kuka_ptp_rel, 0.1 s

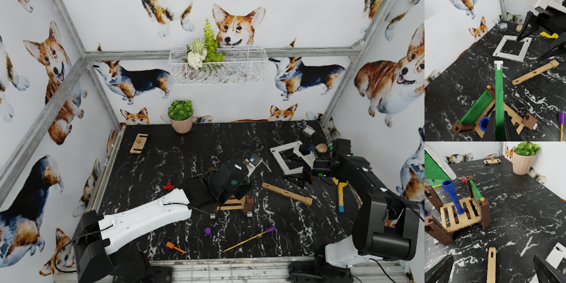R joints -15 85 57 -41 -63 -67, 326 -235 183, 38 82 -43, 91 -42 -1, 94. L joints -61 82 71 -22 -20 4, 253 -49 271, 67 -53 -52, -71 -66 -24, 8. Camera -130 61 891, 64 -1 -76, -3 -100 -1

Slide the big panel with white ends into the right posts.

R: GRIP(94.0)
L: PTP_REL {A1 -0.65, A2 2.57, A3 3.23, A4 -2.82, A5 -2.26, A6 -4.34}
L: GRIP(0.0)
